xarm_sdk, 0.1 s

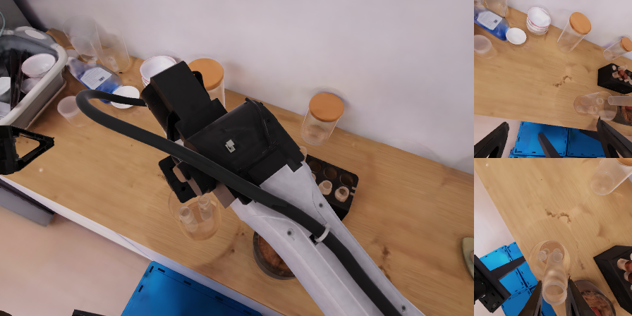R 298 120 272, 30 35 -89, 72 -69 -3, 25. L 278 385 310, 65 -27 -71, -5 -95 31, 92. Camera 102 9 703, 47 9 -88, 19 -98 0
right.set_servo_cartesian([298.0, 120.1, 272.4, -178.2, -27.6, 45.1])
right.set_gripper_position(232)
left.set_servo_cartesian([278.4, 384.8, 310.5, 156.4, -39.2, 12.4])
left.set_gripper_position(850)

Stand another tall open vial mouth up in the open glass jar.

right.set_servo_cartesian([295.2, 127.8, 283.0, -179.1, -29.7, 44.5])
right.set_gripper_position(131)
left.set_servo_cartesian([278.4, 384.8, 310.4, 156.3, -39.2, 12.4])
